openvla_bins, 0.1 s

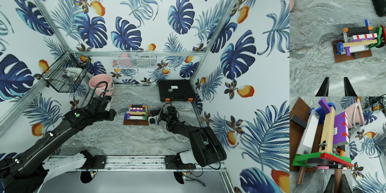R 56 126 778, -78 -23 59, 1 -93 -35, 12. L -214 114 647, 23 7 97, 97 4 -24, 25. Camera 808, 0 -63 -78

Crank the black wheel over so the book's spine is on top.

128 128 128 128 128 128 0 128 128 128 128 128 128 71
